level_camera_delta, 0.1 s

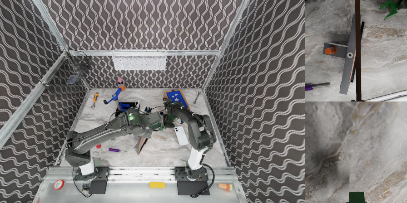R 98 824 405, -22 97 -6, 13 -3 -99, 12. L -44 615 281, 6 93 37, 96 5 -28, 4. Camera 883, 0 79 62, 100 -1 0

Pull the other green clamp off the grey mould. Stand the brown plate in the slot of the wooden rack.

R499529508504508500488 L456486510510488492496
